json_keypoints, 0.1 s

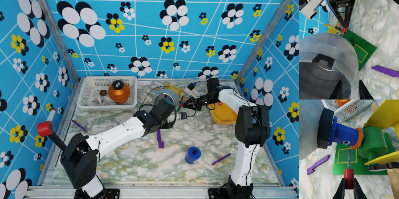R 441 -133 116, 11 82 -56, 86 -36 -36, 15. L 327 -4 194, 66 -31 -68, -74 -14 -66, 29. Camera -126 86 876, 62 -2 -78, -1 -100 2
{"right": {"points": [428.0, -231.7, 183.2, 426.2, -126.8, 122.5, 456.5, -139.6, 109.7]}, "left": {"points": [248.0, 33.8, 275.4, 309.0, -7.3, 177.5, 345.5, -0.5, 209.7]}}

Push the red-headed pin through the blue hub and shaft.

{"right": {"points": [428.1, -228.8, 192.9, 434.2, -126.6, 129.6, 451.6, -133.7, 122.9]}, "left": {"points": [248.0, 33.7, 275.7, 308.6, -7.3, 177.4, 345.7, -0.4, 210.0]}}
